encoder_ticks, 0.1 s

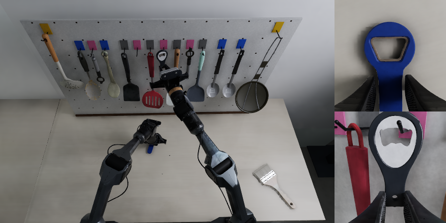R joints 33 129 -141 -37 24 34, 576 2 452, 95 32 -1, 32 -95 1, 20. L joints -28 137 -106 1 57 -13, 436 68 18, 13 -3 -99, -28 -96 -1, 31. Camera -115 23 1181, 54 -3 -84, -4 -100 1
2426,3512,443,1623,2323,2440,20,1733,3611,847,2060,2700,1896,31

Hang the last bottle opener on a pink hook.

2419,3535,393,1658,2344,2403,0,1733,3611,847,2060,2700,1896,0
